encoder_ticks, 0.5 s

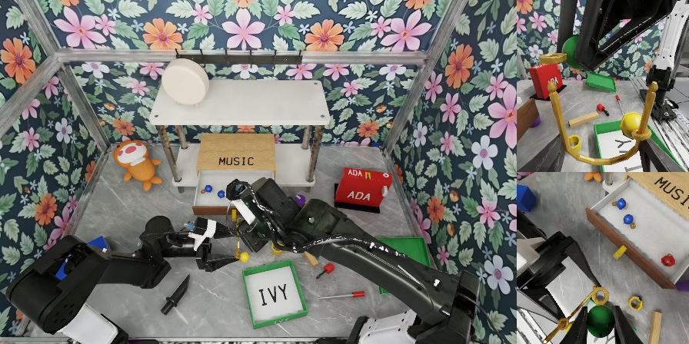R joints 54 77 78 -50 6 6, 231 -20 259, 46 46 -76, 71 -70 1, 25. L joints -30 91 23 69 59 -1, 215 11 184, 0 -100 -1, -100 0 0, 68. Camera -130 -44 883, 64 -1 -76, 0 -100 1
2665,2929,2937,1477,2112,2120,25,1707,3082,2315,2829,2724,2041,68

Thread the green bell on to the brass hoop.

2670,2938,2943,1495,2106,2116,14,1707,3082,2315,2829,2724,2041,57
